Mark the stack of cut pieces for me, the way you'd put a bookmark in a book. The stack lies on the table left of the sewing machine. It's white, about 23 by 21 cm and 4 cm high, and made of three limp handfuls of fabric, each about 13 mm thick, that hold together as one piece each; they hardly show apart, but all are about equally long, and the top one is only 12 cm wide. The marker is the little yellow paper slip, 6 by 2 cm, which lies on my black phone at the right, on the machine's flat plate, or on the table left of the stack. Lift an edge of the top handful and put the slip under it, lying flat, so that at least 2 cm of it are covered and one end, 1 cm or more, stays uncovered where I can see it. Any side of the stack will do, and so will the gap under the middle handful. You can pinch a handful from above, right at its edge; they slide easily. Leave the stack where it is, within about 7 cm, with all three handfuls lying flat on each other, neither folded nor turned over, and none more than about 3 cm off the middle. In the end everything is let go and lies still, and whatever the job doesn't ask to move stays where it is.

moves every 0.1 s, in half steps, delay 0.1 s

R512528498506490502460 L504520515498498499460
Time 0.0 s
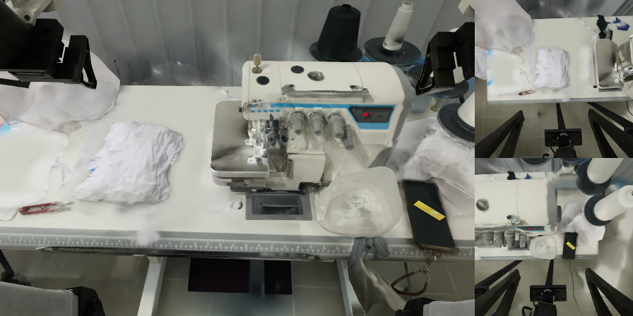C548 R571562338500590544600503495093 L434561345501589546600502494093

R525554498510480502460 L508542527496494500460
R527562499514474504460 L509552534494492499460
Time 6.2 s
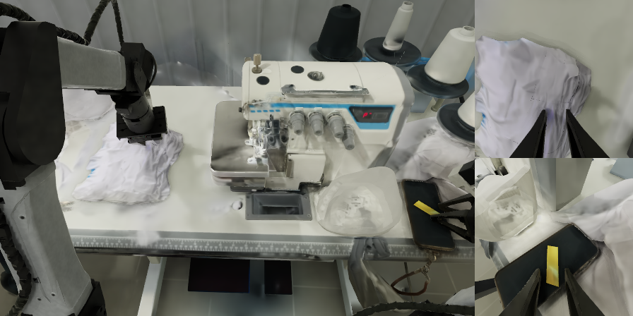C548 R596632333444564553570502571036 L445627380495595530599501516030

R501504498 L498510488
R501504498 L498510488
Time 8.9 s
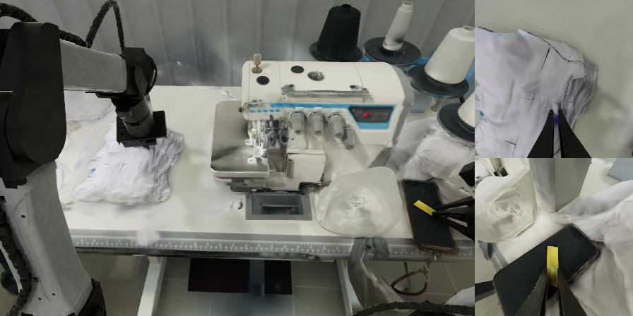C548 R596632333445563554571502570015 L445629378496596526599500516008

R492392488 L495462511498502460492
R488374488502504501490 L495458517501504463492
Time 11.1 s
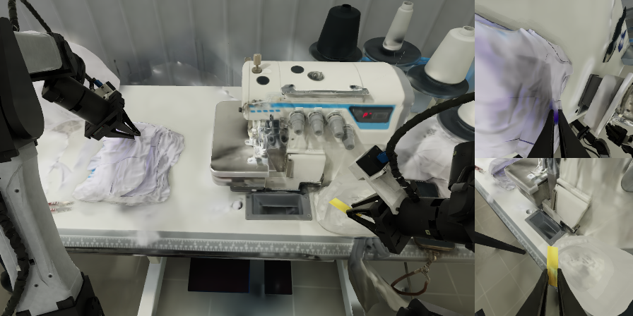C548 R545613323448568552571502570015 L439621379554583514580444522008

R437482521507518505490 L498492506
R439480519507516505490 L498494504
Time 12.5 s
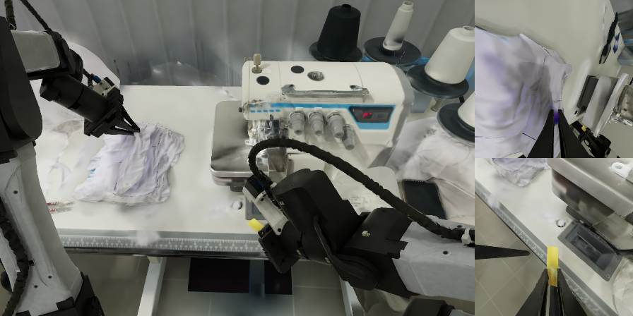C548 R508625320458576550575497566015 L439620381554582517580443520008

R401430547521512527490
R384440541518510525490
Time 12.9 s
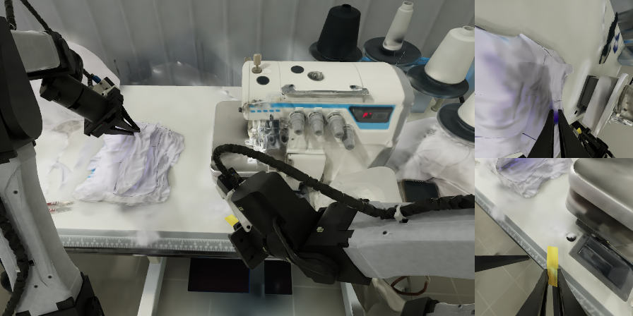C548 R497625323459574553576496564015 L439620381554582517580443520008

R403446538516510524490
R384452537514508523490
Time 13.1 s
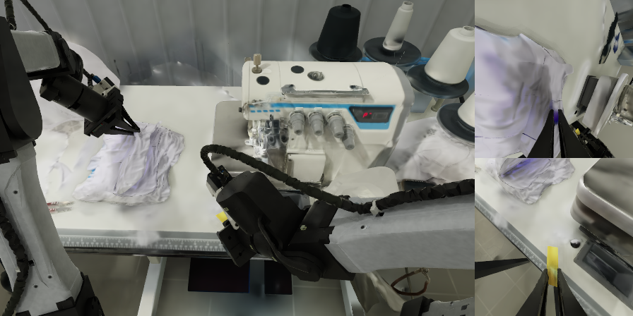C548 R492625324460573555578495563015 L439620381554582517580443520008

R406450531512508523490
R406448531512508523490
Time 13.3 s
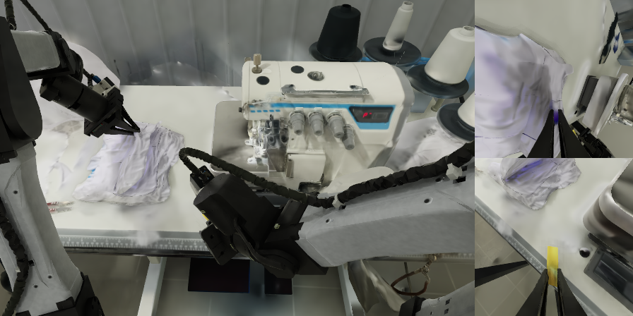C548 R485626325460573555578495563015 L439620381554582517580443520008

R401450531512508523490
R391458531511508520490
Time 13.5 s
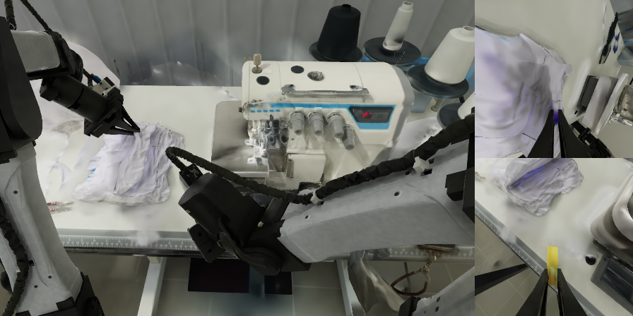C548 R481626327460572557579495562015 L439620381554582517580443520008

R407458527509506519490
R423462528508506521490
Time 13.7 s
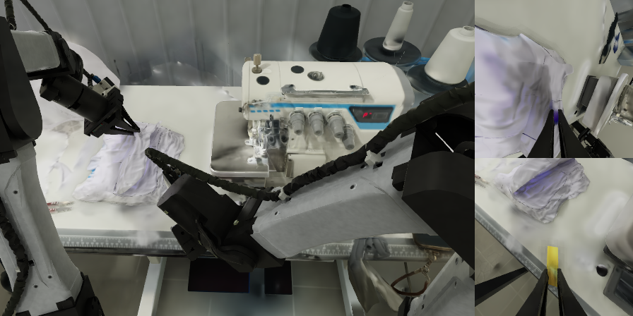C548 R474627328461572557579495561015 L439620381554582517580443520008

R436466527509506519490
R437472525507506518490
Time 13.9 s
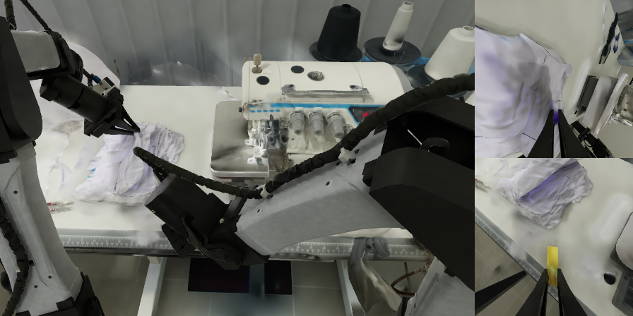C548 R471627329461571558580495560015 L439620381554582517580443520008

R438470521507504518490
R441462520508504521490
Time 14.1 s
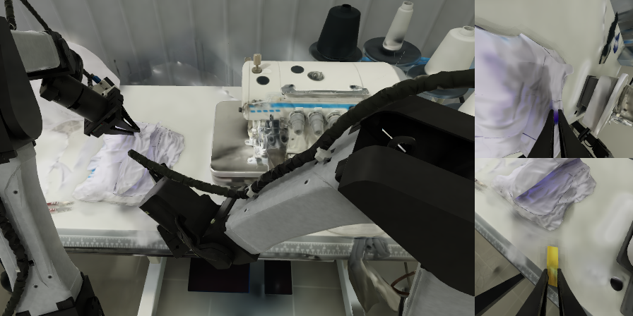C548 R469630330462572558580494560015 L439620381554582517580443520008

R446458520508502521490
R448458519509502519490
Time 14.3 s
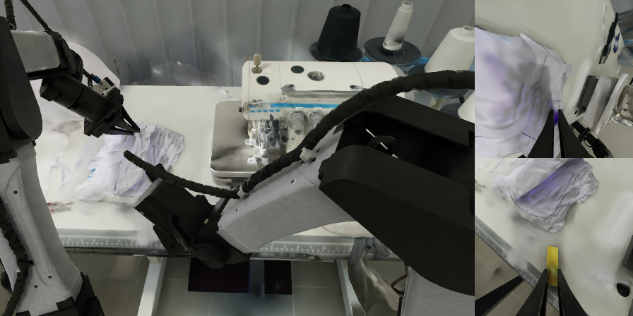C548 R467631331462572558580495559015 L439620381554582517580443520008

R448460519509502519490
R448460519509502519490
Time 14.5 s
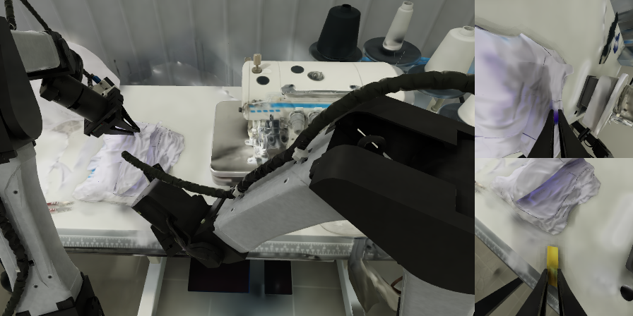C548 R466631332462571559581495559015 L439620381554582517580443520008

R449460517507502518490
R454456515507502518490
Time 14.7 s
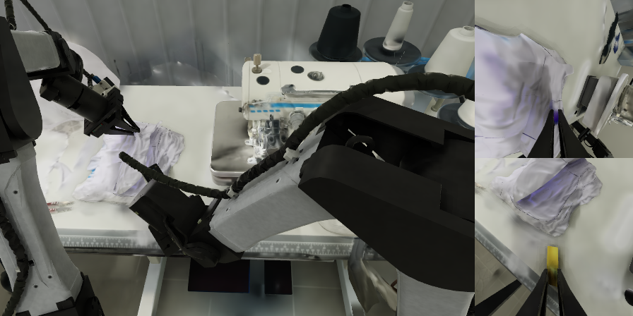C548 R464632332462571559581495559015 L439620381554582517580443520008

R458454512507502518490
R463454510507502518490
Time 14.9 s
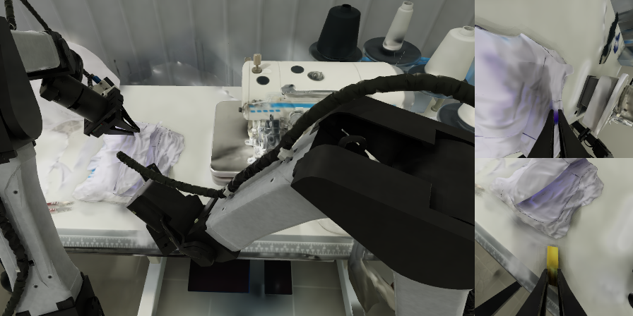C548 R463632333462571559581495559015 L439620381554582517580443520008

R465456511507502518490
R465456511508502517490
R465456511508500517490
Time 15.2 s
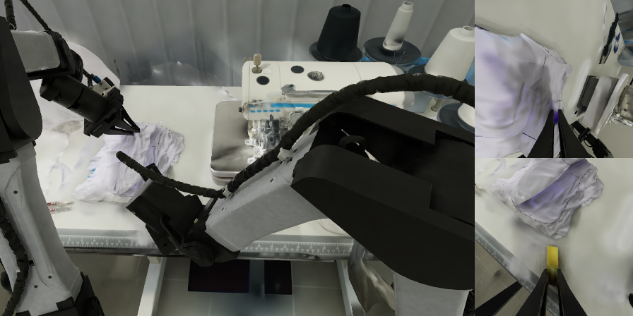C548 R463632333461571559581495559015 L439620381554582517580443520008

R468460508506500516490
R480472506504500511490
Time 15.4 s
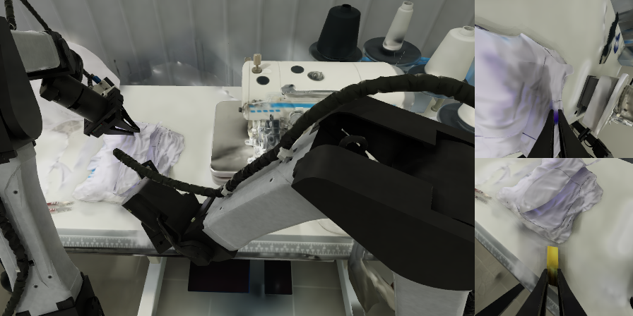C548 R461629333459569560581497559015 L439620381554582517580443520008

R490482502502500505490
R497488503
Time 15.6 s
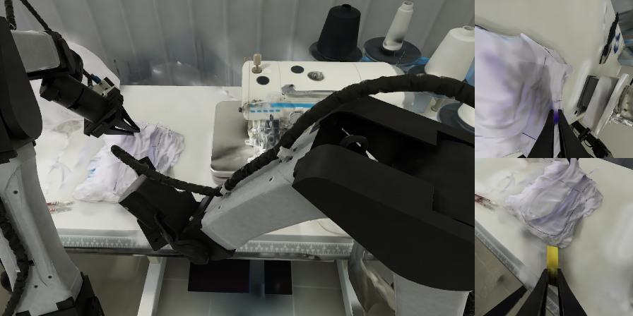C548 R459628334457567561581498558015 L439620380554582517580443520008

R497490501
R500492500
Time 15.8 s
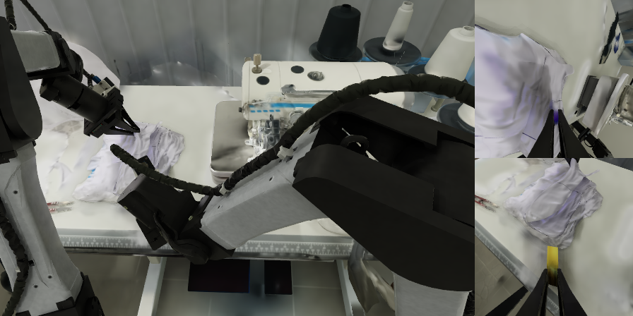C548 R459627334457567561581499558015 L439620380554582517580443520008

R500492500
R500494500
R500494500
R500494500
R500494500
hold
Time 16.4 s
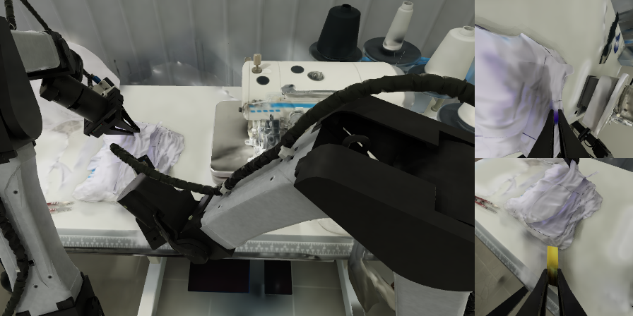C548 R459627334457566561581499558015 L439620380554582517580443520008

hold
hold
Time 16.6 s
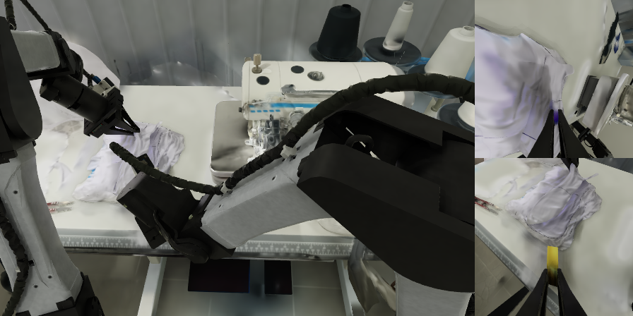C548 R459626334457566561581499558015 L439620380554582517580443520008

R503504499
R503504499
R503504499
R503504499
R503504499
R490504513
R478506525
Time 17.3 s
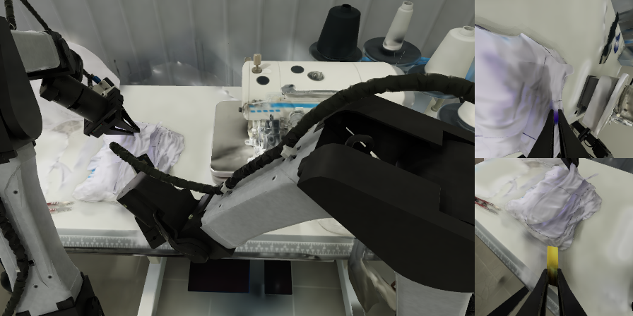C548 R459626334457566561581499558015 L439620380554582517580443520008

R468508538
R468524545
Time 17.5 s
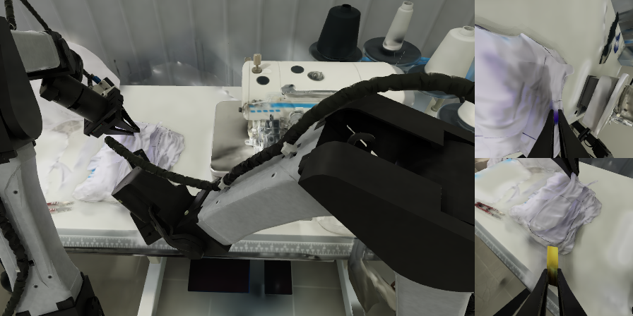C548 R456623336455564562581500558015 L439620380554582517580443520008

R476542544495498491490
R478544541495496491490
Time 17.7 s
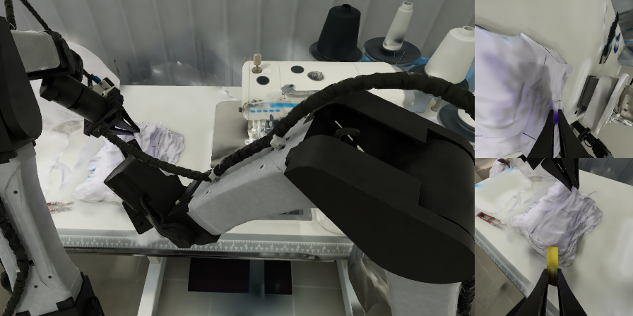C548 R453622340455563563582501557015 L439620380554582517580443520008

R485540524494496493490 L509506500503500514492
R493538510494494493490 L517512496504500530492
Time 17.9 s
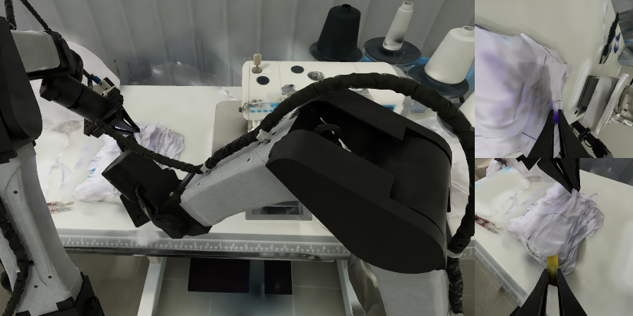C548 R451623344455563563582500557015 L439620380554582517580444521008

R501540498494494493490 L521518496508500543492
R503544497494496493490 L526518505513502549492
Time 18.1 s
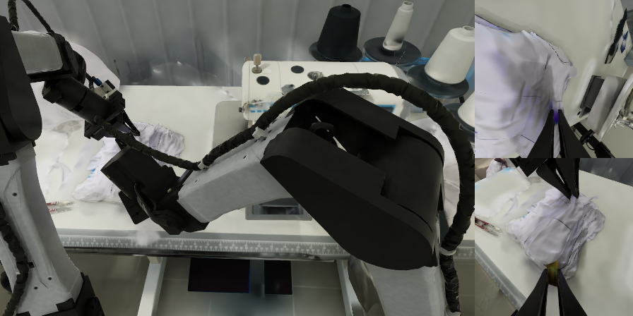C548 R450623344455563563582501558015 L440621378548586516584449521008

R503544499494496493490 L518518514517500551492
R503542499496498494490 L508520517516496548492
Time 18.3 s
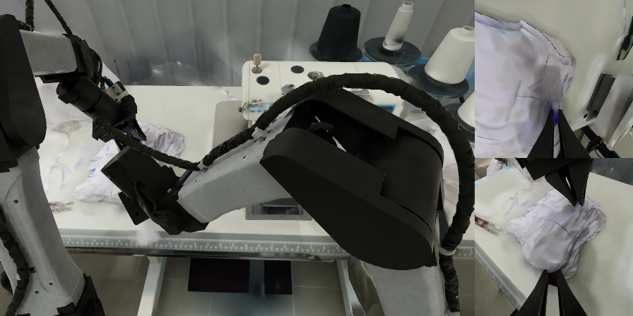C548 R450624344455564563581500558015 L443623377538591516590459518008

R503540499496498494490 L501516518514494539492
R502534501495498496490 L499512517513494536492
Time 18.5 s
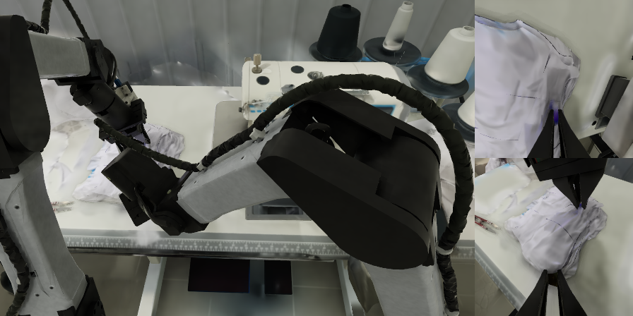C548 R450625344455564562581500558015 L444625377527595518594470516008

R502534501 L499510517515494537492
R502534501 L499506517515496535492
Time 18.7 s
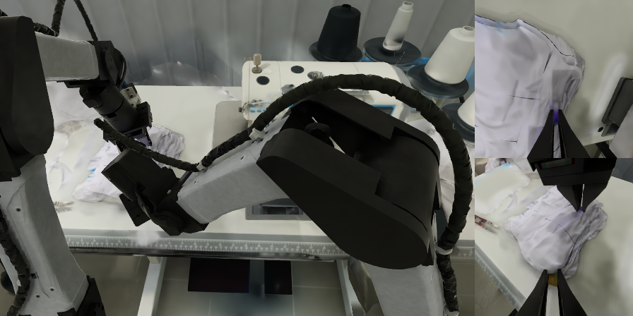C548 R450625344455564562581500558015 L445626377520596519596477516008

R502534501 L498504519517496540492
R502528501 L501504518518496545492
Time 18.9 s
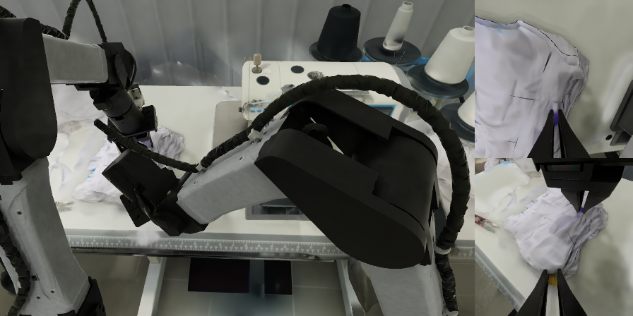C548 R450626344456565562581500558015 L445627376511597520598486515008

R499514502 L499502517515496535492
L497498518513496521492
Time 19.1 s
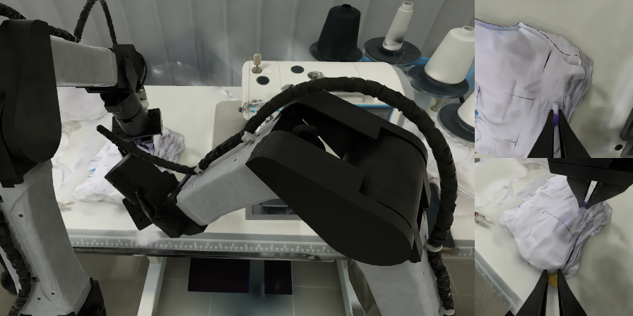C548 R451629344457567561581499559015 L445628376501597522599496514008

L495494517511494509492
L497494516509496504492
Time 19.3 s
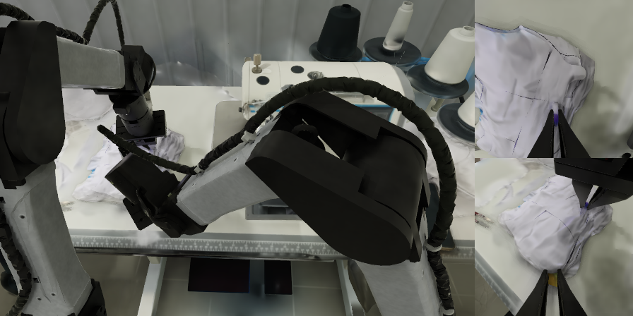C548 R451629344456567561581500559015 L446628377497597523599500514008

L498496514509496504492
L498496514509498504492
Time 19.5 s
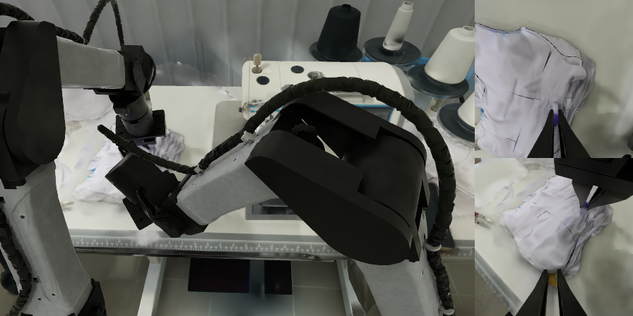C548 R450629344456566561581500559015 L445628377496597524599500515008

L499496513507498503492
L500494511506500502492
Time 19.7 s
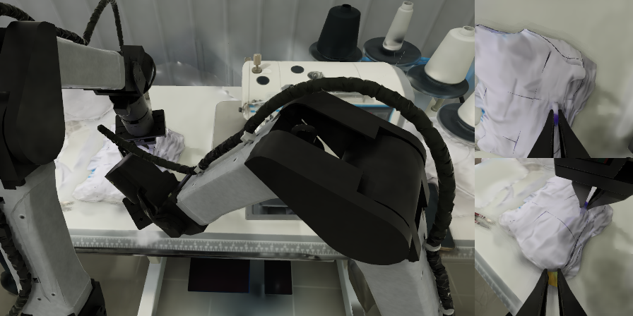C548 R450629344456566561581500559015 L445628377495597525599501516008

L501496507
L502496505
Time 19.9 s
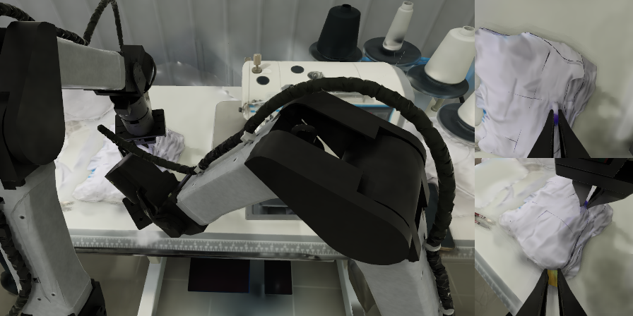C548 R450629344456566561581500559015 L445628378494596526599501516008

L503498503
L504498502
